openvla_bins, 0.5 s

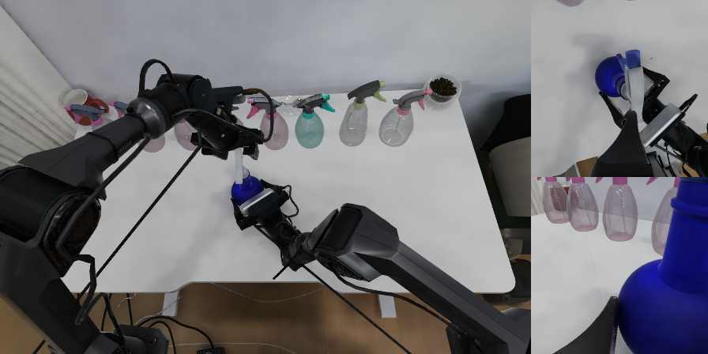R -43 42 888, -53 -56 64, 82 -53 21, 85. L -52 -51 710, 31 34 89, 94 1 -33, 61. Camera 850, -10 -46 -88

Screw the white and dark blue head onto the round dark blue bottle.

129 132 134 129 127 129 115 119 141 145 101 86 112 159
